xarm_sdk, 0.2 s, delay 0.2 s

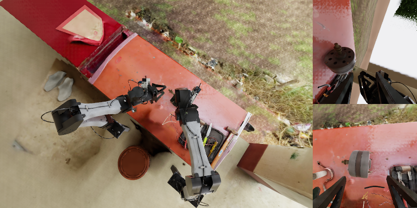R 383 14 165, 53 11 -84, 1 -99 -12, 92. L 355 147 179, 87 -42 -25, 32 10 94, 50. Camera 124 16 894, 19 15 -97, 63 -78 0
right.set_servo_cartesian([383.3, 14.5, 165.4, -171.6, -32.1, -3.8])
right.set_gripper_position(844)
left.set_servo_cartesian([355.1, 147.2, 179.0, 104.8, 12.8, 67.6])
left.set_gripper_position(464)

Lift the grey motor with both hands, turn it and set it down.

right.set_servo_cartesian([375.8, -9.9, 178.2, -170.7, -32.3, -6.3])
right.set_gripper_position(850)
left.set_servo_cartesian([329.7, 141.2, 187.8, 102.5, 11.9, 64.1])
